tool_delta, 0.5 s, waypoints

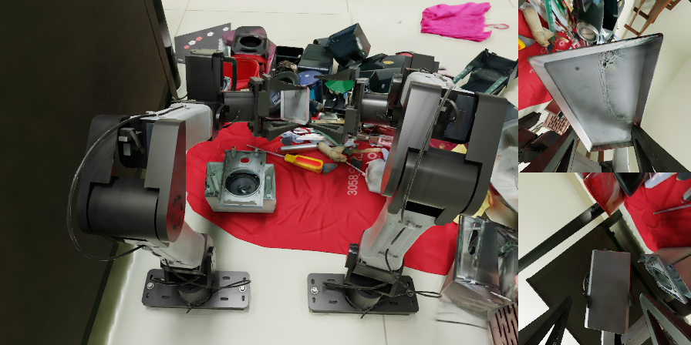R 105 486 542, -92 16 35, -7 84 -54, 91. L 63 479 523, 98 15 16, 5 -86 51, 69. Camera 705, -1 80 61, 100 2 0

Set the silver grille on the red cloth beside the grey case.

R499499502501497500501 L488503501500496504482
